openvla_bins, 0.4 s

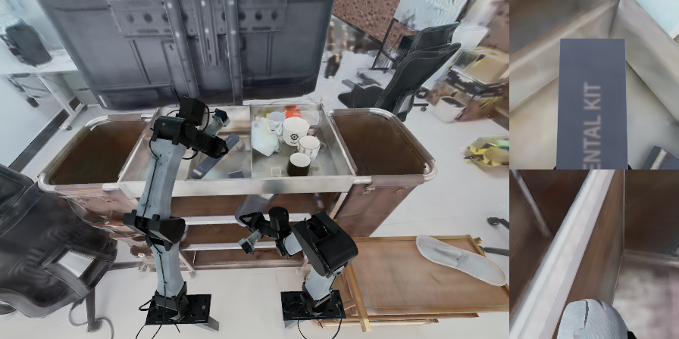R -46 211 839, -82 -12 55, -30 -73 -61, 33. L -116 -72 722, 40 13 91, 81 41 -42, 34. Camera 958, -2 -66 -75

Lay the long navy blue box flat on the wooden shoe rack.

127 128 128 128 127 128 0 128 123 122 134 131 124 0
